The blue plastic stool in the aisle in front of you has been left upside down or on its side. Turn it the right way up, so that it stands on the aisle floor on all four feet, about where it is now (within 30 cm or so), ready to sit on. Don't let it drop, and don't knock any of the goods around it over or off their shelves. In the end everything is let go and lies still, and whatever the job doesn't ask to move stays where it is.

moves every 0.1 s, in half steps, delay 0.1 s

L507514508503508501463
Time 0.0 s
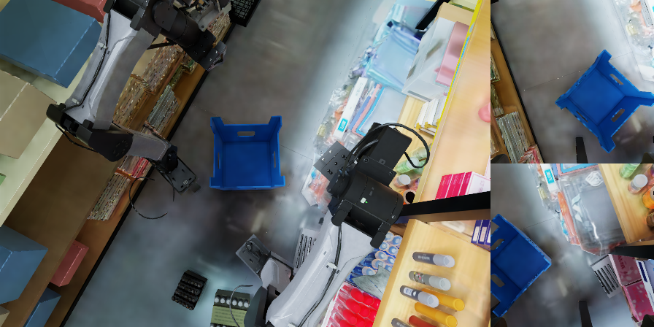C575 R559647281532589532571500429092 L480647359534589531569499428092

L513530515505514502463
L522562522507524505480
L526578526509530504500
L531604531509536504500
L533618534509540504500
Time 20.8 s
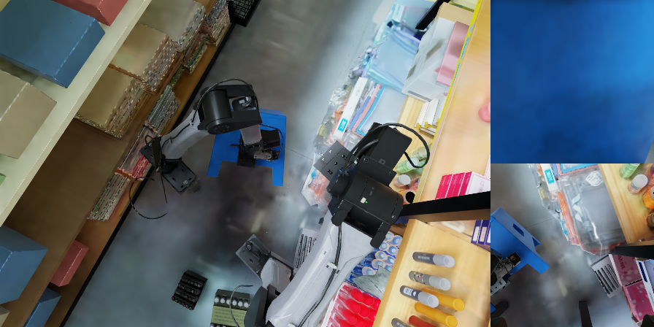C575 R559647281532589532571500429092 L502765321495600505487505401061

L570494587608494459490
L562506585608494459490
L556506583608492459490
L557510585609492457490
L569508585609494452490
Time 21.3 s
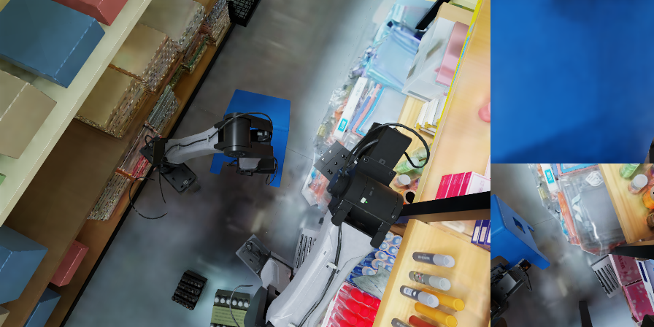C575 R559647281532589532571500429092 L502777323503590544480543412061

L575510588606498451490
L574510589603500455490
L562510589596498459490
L549510582590496465490
L538502571582494467490
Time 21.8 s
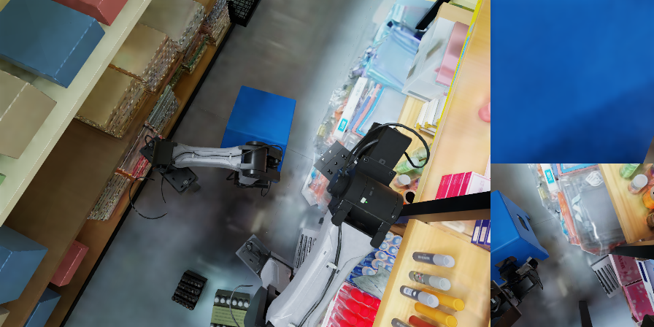C575 R559647281532589532571500429092 L505799330514570570479571433061

L532498560575492469490
L517498543562494476490
L507502528553494484490
L502504515542496490490
L499508507533498493490
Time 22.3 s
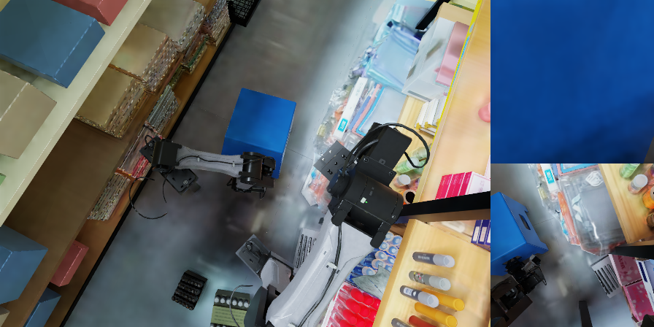C575 R559647281532589532571500429092 L507815334521554582487584448061

L495508503522500499490
L491514500514502501490
L493514499509502504490
L493514499506502503490
L494508501505502504490
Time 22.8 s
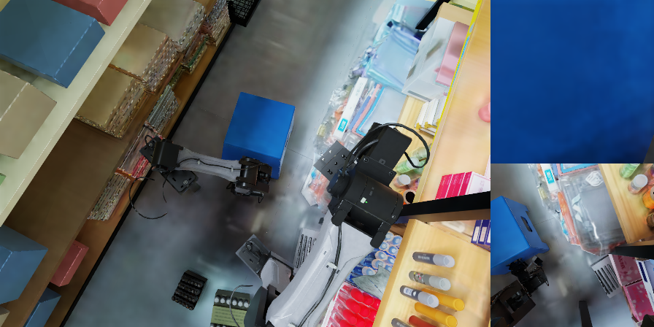C575 R559647281532589532571500429092 L507819333522549584488587453061

L494506501503502505490
L494506501503502505490
L494506501503500505490
L494506501503500505490
L494506501503502505490
L494506501503502505490
L494506501503502505490
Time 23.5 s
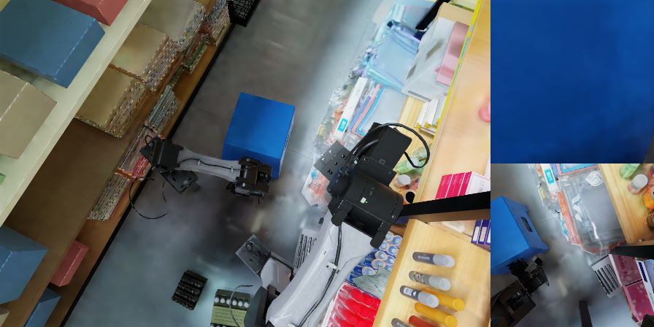C575 R559647281532589532571500429092 L507819333522549585488587453061

L494506501503502505531
L494506501503502505531
L494506501505502504527
L496498505508500502500
L500494504509500500500
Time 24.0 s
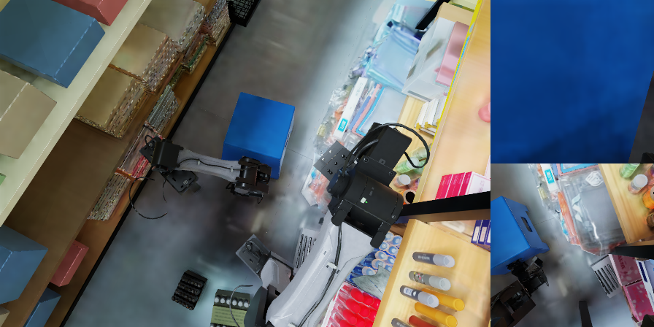C575 R559647281532589532571500429092 L506821333522551583485586451091

L500492504509500500500
L506476503509498500500
L514460504508498498500
L510456497508496498500
L508452491509494495500
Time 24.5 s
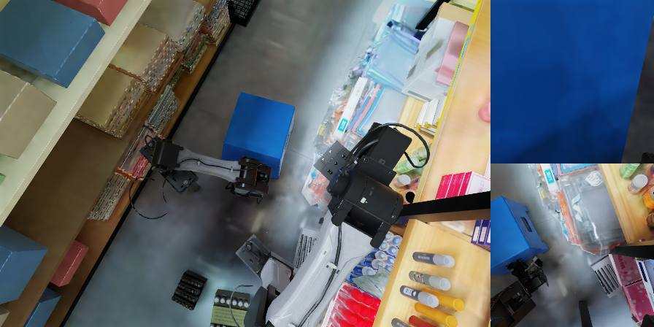C575 R559647281532589532571500429092 L505821332521552583483586451091

L509450479509494492500
L506448474511492491500
L504440466510492490500
L503434461512492489500
L503428452512494489500
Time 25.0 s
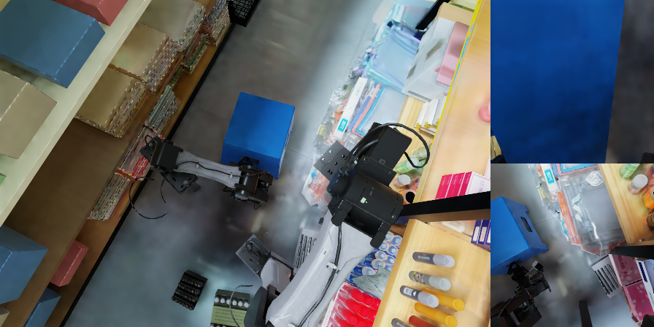C575 R559647281532589532571500429092 L501817327518552584481585451091

L505424444510494490500
L511396450507496489500
L516368459507498489500
L518342478508500491500
L525338488508500491500
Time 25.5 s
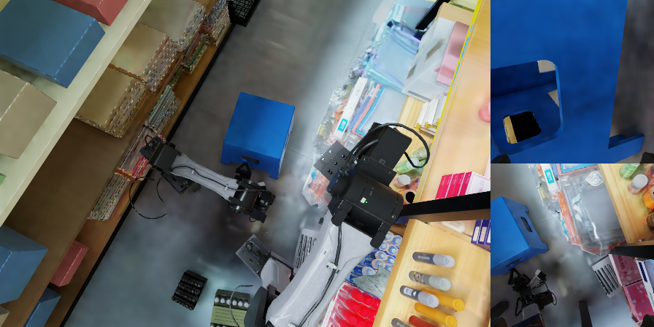C575 R559647281532589532571500429092 L500802317519550584482586452091

L523336496507500492500
L518338499508502493500
L516356500508502493500
L514376501508502493500
L516408500508502493500
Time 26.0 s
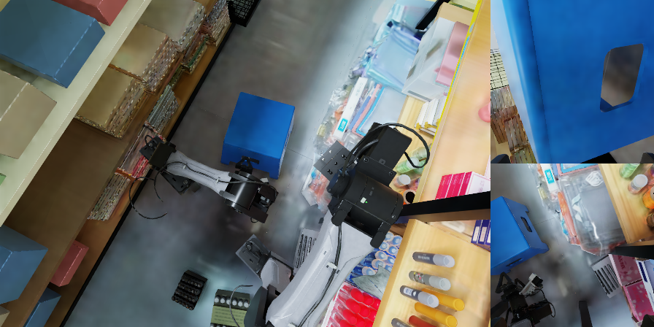C575 R559647281532589532571500429092 L501775316519550584484586452091

L513426502508502493500
L513448502506502494500
L513460502506502494500
L514468501506502494500
L514470501508504493500
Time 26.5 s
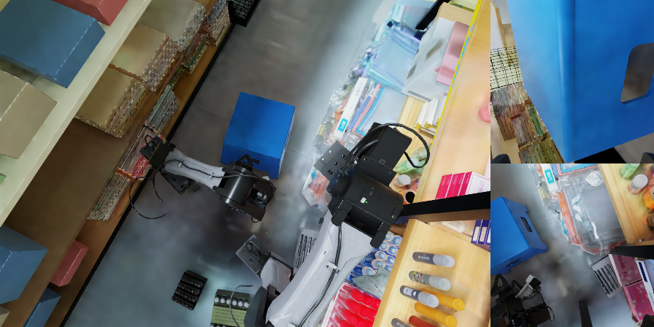C575 R559647281532589532571500429092 L501768316519551584484586452091

L514470501508504493500
L515470503508504493500
L519470501508504493500
L519470501508504493500
L519470501508504493500
L519470501508504493500
L521470500508504493500
L521470500508504493500
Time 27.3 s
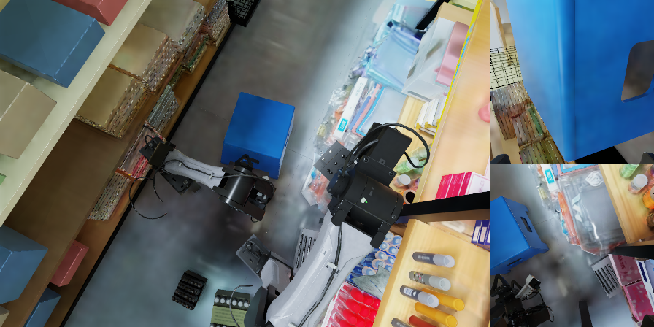C575 R559647281532589532571500429092 L501767316519551584484586452091

L516472500508504493500
L514474501509504495500
L513474502509504495500
L513474502509504495500
L514474501508504493500
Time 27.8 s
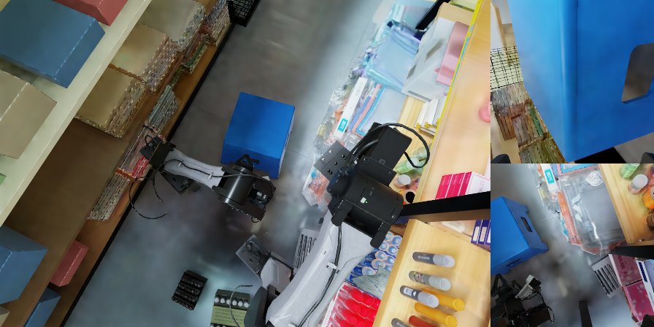C575 R559647281532589532571500429092 L501767316519551584484586452091

L514474501508504493500
L514474501508504493500
L514476501508504493500
L514476501508504493500
L513478502509502495500
L511480503507502496500
L511480503507502496500
L511482503506502494500
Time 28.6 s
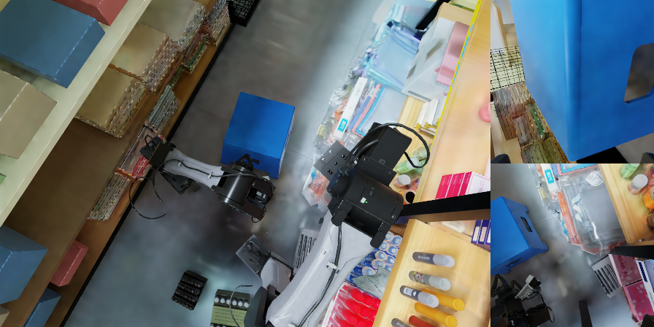C575 R559647281532589532571500429092 L501766316519550584484586452091

L513482502506502494500
L513482502506502494500
L513482502506502494500
L513482502506502494500
L513482502506502494500
L510484501506502494500
L505490502505502497500
L501496502
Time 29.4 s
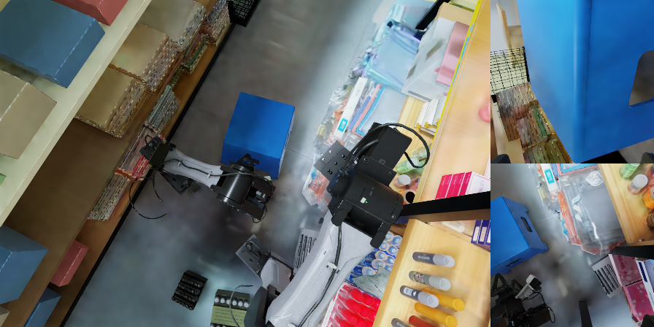C575 R559647281532589532571500429092 L503764316521548585485587454091

hold
hold
hold
hold
hold
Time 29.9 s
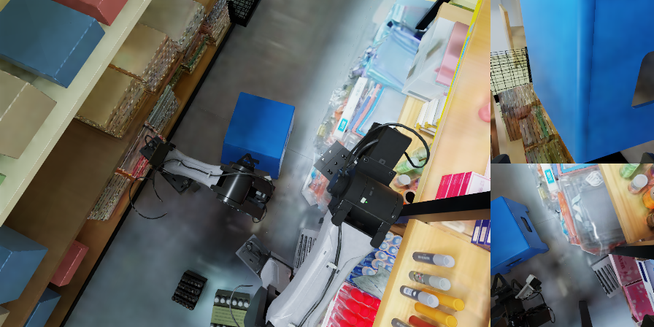C575 R559647281532589532571500429092 L503764316521548585486588454091

done
